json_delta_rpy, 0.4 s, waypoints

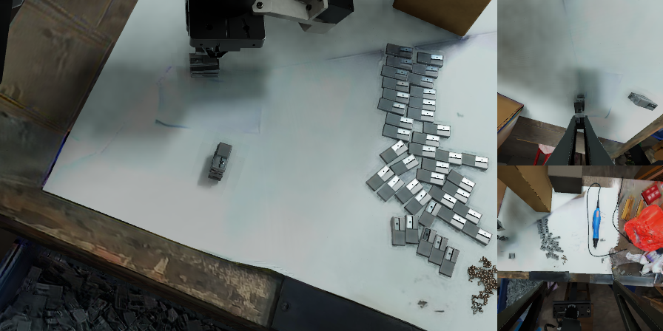R 274 -354 312, 46 -1 -89, -1 -100 1, 93. L 396 51 57, 1 -2 -100, -93 -36 0, 12. Camera 1 -1 699, 41 -2 -91, 29 -95 15

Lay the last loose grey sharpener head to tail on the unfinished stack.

{"right": {"position": {"x": 0.0, "y": 0.1, "z": 0.1}}, "left": {"position": {"x": 0.6, "y": 2.5, "z": -17.9}, "rotation": {"roll": 0.2, "pitch": 0.7, "yaw": 1.9}, "grip": 0.00}}
